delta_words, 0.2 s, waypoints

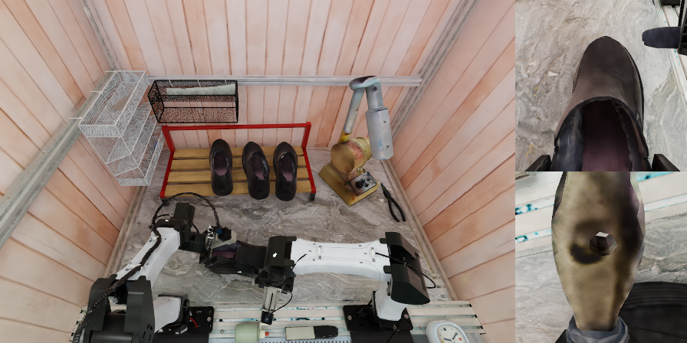R 57 768 203, 2 100 6, -97 1 23, 33. L -80 756 297, 83 56 3, 3 1 -100, 68. Camera 871, 1 77 64, 100 -1 0

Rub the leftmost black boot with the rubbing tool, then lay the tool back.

R left 44 up 35 away 24 tipaway 13 ccw 9 tipleft 1 close 33 L left 3 down 6 near 4 cw 1 tipleft 2 close 41
